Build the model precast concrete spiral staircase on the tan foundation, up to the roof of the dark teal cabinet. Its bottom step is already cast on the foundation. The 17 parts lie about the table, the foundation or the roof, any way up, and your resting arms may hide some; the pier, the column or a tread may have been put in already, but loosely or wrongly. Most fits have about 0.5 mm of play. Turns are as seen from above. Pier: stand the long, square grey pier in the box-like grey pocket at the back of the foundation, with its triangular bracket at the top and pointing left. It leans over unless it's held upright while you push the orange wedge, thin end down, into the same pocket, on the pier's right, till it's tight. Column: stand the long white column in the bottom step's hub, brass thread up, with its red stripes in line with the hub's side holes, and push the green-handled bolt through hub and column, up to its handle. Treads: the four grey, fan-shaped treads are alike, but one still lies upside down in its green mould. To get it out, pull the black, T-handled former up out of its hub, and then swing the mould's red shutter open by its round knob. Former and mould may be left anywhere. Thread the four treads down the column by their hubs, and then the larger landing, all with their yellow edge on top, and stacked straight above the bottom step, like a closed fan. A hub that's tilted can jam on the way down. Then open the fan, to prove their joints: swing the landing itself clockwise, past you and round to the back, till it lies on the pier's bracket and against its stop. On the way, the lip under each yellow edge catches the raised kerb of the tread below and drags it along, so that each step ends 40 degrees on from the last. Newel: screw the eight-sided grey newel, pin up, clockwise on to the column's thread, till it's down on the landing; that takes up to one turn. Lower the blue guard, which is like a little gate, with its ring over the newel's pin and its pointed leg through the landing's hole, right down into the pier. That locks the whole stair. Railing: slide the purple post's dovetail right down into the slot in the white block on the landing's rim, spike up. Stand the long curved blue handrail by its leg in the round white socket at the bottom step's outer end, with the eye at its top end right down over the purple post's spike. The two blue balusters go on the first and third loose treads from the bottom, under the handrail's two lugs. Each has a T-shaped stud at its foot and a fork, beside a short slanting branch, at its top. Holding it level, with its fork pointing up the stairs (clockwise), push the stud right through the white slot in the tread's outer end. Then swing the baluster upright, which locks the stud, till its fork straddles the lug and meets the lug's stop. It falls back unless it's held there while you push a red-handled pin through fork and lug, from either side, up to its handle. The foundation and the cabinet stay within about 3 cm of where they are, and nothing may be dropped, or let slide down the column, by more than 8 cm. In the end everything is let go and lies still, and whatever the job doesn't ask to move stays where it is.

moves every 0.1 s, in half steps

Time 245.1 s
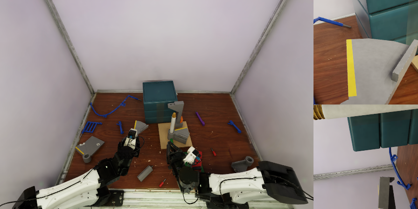C550 R511667331471506596491599491021 L469674346516528595597513480042

L545384458494554499490
L548380463496558498490
L555376467499560494490
L556384477499558491490
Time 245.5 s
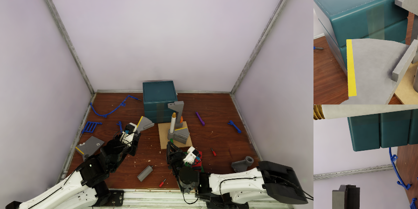C550 R511667331471506596491599491021 L474655341540528587590509456042

L561390481501560490490
L566400490503560489490
L572408495504560491490
L581412502507562489490
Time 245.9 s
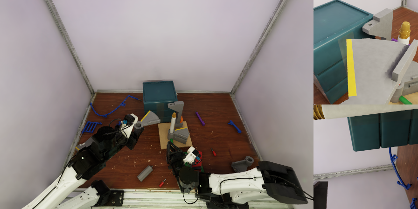C550 R511667331471506596491599491021 L481642342559528576578504438042

L586408506509564485490
L591414515511562484490
L594410520516562481490
L578414513519550481490
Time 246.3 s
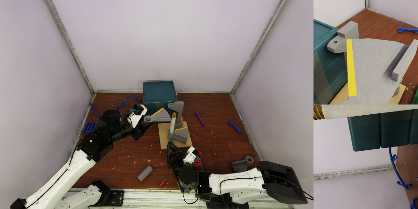C550 R511667331471506596491599491021 L492639346576530557560498420042

L577422518521548480490
L578426525522546479490
L576428533522542479490
L581440537521540480490
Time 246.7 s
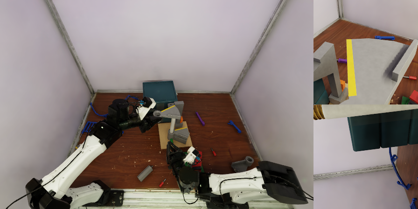C550 R511667331471506596491599491021 L503637351587527542545495411042

L583446536519540481490
L587448538521540480490
L565450526520532483490
L562458525521528485490
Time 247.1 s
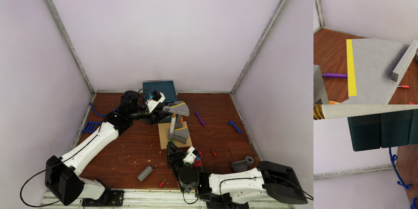C550 R511667331471506596491599491021 L513638358593524529532493405042

L561458526519526486490
L565460533518526484490
L551466522518522487490
L540480511516518488490
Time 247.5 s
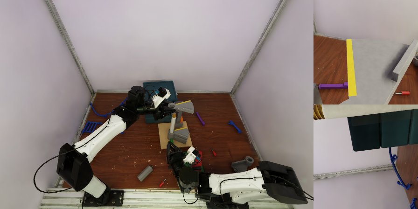C550 R511667331471506596491599491021 L520639363595522523525493403042

L533480503516514488490
L531480504518512487490
L528484504516512488490
L523492503514510492490
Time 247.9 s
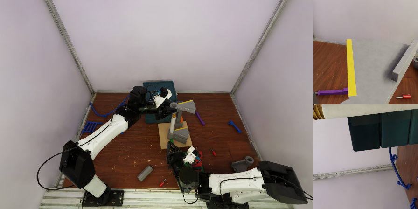C550 R511667331471506596491599491021 L522639364596519521522496403042

L519500500510510494490
L516506499509508495490
L516510499507508496490
L516512499507508496490
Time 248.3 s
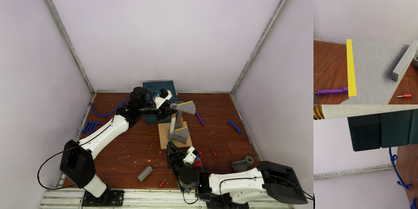C550 R511667331471506596491599491021 L522641364596519521522495403042

L516508499507508496490
L516502499506508494490
L516496499507508493490
L516494499507508493490
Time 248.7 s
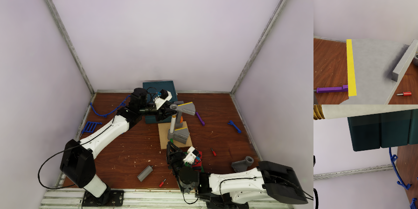C550 R511667331471506596491599491021 L522642364596520521522495403042

L516494499507508493490
L516492499507508493490
L516494499506508494490
L513494499507506496490
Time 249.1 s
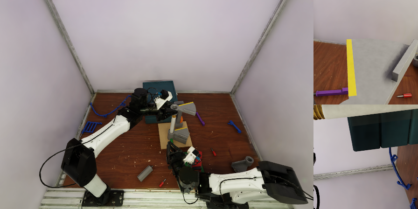C550 R511667331471506596491599491021 L523643364596518519520496402042

L508492498505504497490
L503488498505502497490
L502490499
L500494500
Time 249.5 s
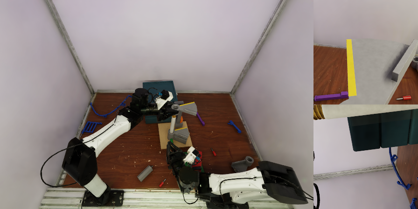C550 R511667331471506596491599491021 L524642364597516518518497402042

L500496500
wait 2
L495506503503502498490
L493514504505504497490
L491530505
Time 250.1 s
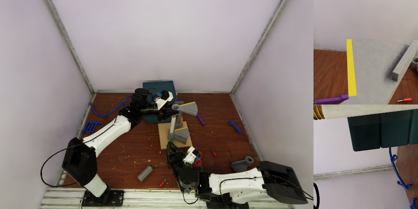C550 R511667331471506596491599491021 L524641363598514516517500401042

L494548506500502500490
L494568509491498505490
L492576510486496508490
L489578509483496510490
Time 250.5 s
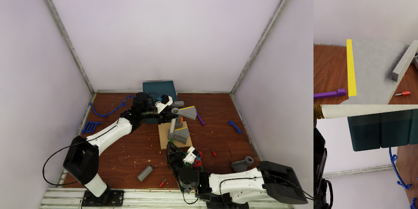C550 R511667331471506596491599491021 L524648363598515515516499401042

L488580507480494513490
L490590504474496516490
L490590504474494516490
L490578504481496512490
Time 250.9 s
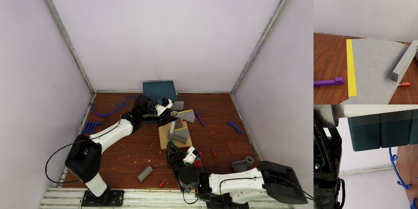C550 R511667331471506596491599491021 L524656363597519515517495402042

L490568504486496508490
L490576504486496508490
L491584501485496509490
L491588501483496510490
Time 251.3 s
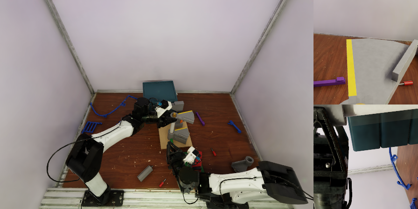C550 R511667331471506596491599491021 L524659363597518516517497401042

L491590501483496510490
L489600502483496510490
L489608502483496510490
L488614500483496510490
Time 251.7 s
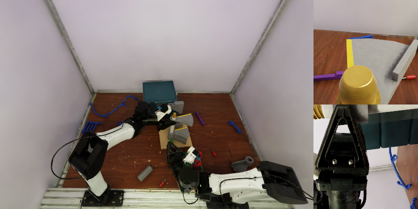C550 R511667331471506596491599491021 L524667363597518516517498401042

L489614497483496510490
L489612497483496510490
L487612498482496509490
L487612498482496509490
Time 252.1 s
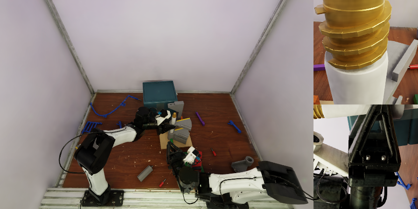C550 R511667331471506596491599491021 L524677363597518516517498401042

L486612497482496509490
L488610496483496510490
L487610494483496510490
L485604495481496512490
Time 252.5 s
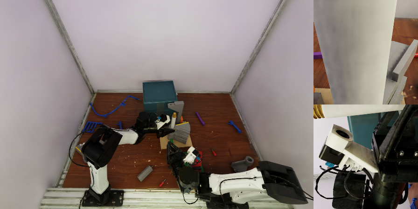C550 R511667331471506596491599491021 L524687363597518516516497401042

L484598493480494510490
L484580493480494510490
L486550497485496507490
L490532499489496505490
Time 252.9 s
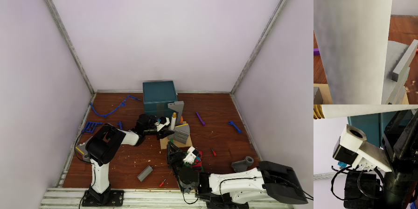C550 R511667331471506596491599491021 L524691363597517516516499401042

L491520501493498504490
L495508503496498500490
L495508503
L495508503
L493510504
L493510504
L493510504
L496510500
L497510499
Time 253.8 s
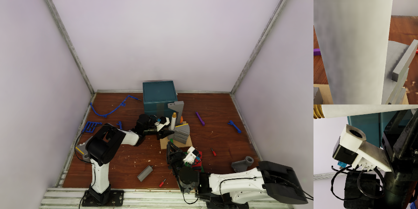C550 R511667331471506596491599491021 L524690363597516516516498401042

L497510499
L497510499
L498508497
L498508497
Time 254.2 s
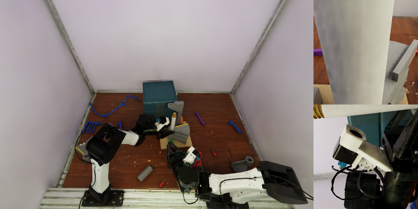C550 R511667331471506596491599491021 L524690363597516516516498401042

L499510498
L497508499
L497508499
L499508498
L499506498
L499506498
L497508499
L497508499
L499506498
L499506498
L499506498
L498506501
L499506498
L499506498
L499506498499500503523
L497506499499500503523
L499506498498500501521
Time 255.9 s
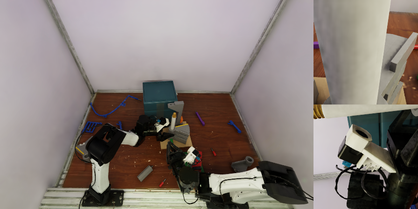C550 R511667331471506596491599491021 L523693362597519515516494402063

L503490505
L505480509509500495500
L505480509509500495500
L505480509509500495500
L505480509509500495500
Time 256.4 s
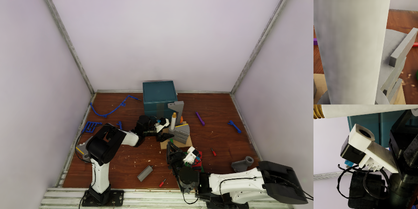C550 R511667331471506596491599491021 L523694362597519515516494402063

L504482507507500496500
L503486505505500497500
L502492503
L501496502
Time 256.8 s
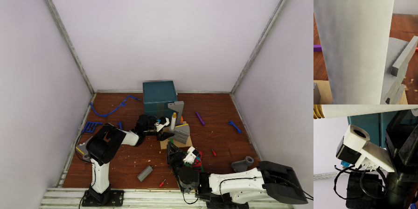C550 R511667331471506596491599491021 L523692363597517516516496401063

hold
hold
hold
hold
R513508513498504482512 L479500492
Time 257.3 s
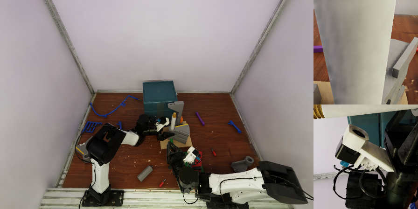C550 R511668331471506596492599491023 L523692363597517516516497401063

R526516526496506467512 L459498487498504501500
R541514543492510453507 L437494482
R550506554491512447500 L425484478
R555502555488510446500 L436476476502504499500
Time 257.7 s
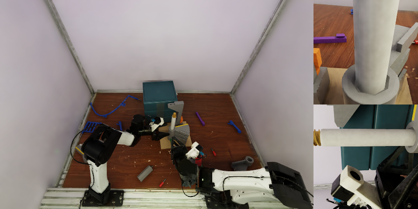C550 R518669338481514597509599488032 L515692364597517517518496402063

R559510553484508444500 L448476476502504499500
R564516550479508443500 L469488477
R565518549477508444500 L482498478497504502500
R568520545472508447500 L492500479497504502500
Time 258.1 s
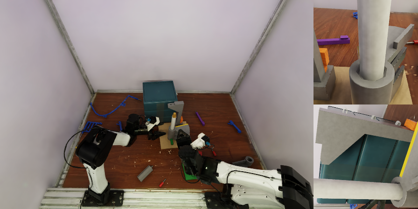C550 R529670348494525597530593478032 L510689364597516518518498402063

R572524540470506451500 L492500479497504502500
R550518524477502463500 L492498479496504500500
R554520519475502466500 L493498481496504500500
R561518519472504466500 L493496485
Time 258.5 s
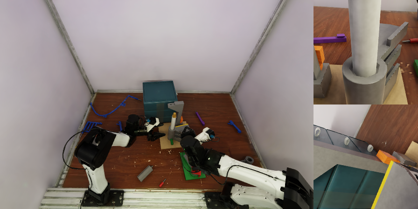C550 R540673353505537593545582464032 L510689362597517517517497402063

R551508518477504474500 L496498493
R557510517474504474500 L497502495
R562520513469504472500 L499502498
R551518511474502476500
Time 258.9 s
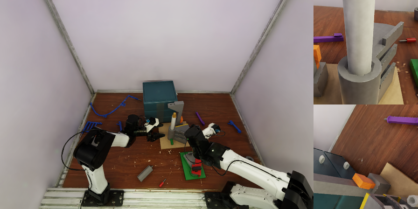C550 R550675357516547587551571452032 L509689361597517516516496401063

R559520508469504477500
R565526502465504477500
R553520503470504481500
R562522497468506482500
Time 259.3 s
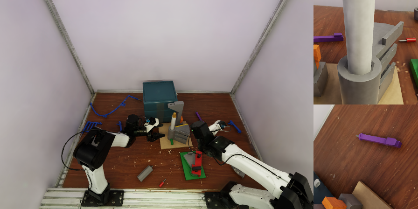C550 R561677358525557578554559440032 L509690361597517516516496401063

R565526491462504484500
R556522492467504485500
R563522487464506487500
R565526479460504489500
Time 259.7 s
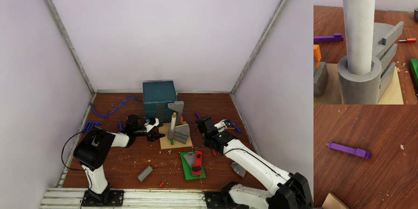C550 R571681357532567567554545429032 L509690361597517516516496401063

R554522481465504493500
R561522474464504494500
R561526470460504496500
R550520474466504498500
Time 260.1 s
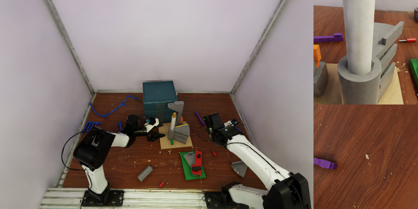C550 R582684354538576553550531419032 L509690361597517516516496401063

R555522467462506500500
R557524458457506503500
R545520463464504503500
R547520455462506507500
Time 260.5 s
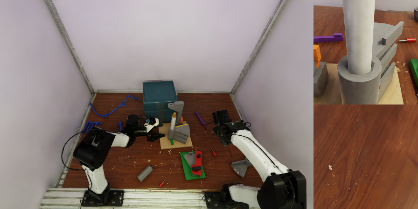C550 R592687349539584536544517412032 L509690361597517516516496401063

R547522447460506511500
R538516458467504511500
R541518449466506514500
R540520443462508519500
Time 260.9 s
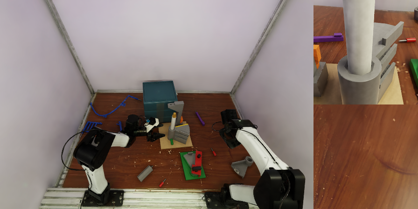C550 R599690343536591521538506408032 L509690361597517516516496401063

R546520434458512523500
R544520431457514526500
R520514445469506522500
R514510449472504524500
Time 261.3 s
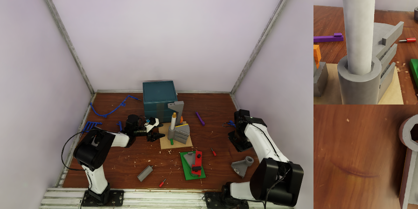C550 R607693334527596502529494404032 L509690361597517516516496401063

R512508455475506525500
R516506457477508524500
R509506464481504519500
R502502468484502517500
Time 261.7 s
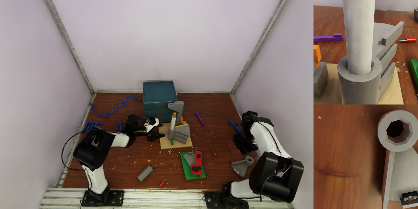C550 R610694330518598493525489404032 L509690361597517516516496401063

R502500473487504517500
R505500474486506516500
R504502476486506516500
R501502478488504515500
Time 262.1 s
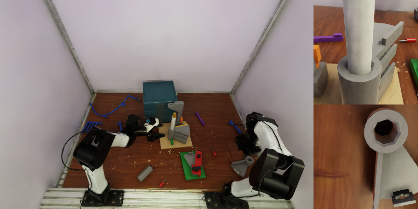C550 R612695327512599489522486403032 L509689361597517516516496401063

R502500480490504513500
R505498481490506511500
R504498483492506510500
R501498486493504507500
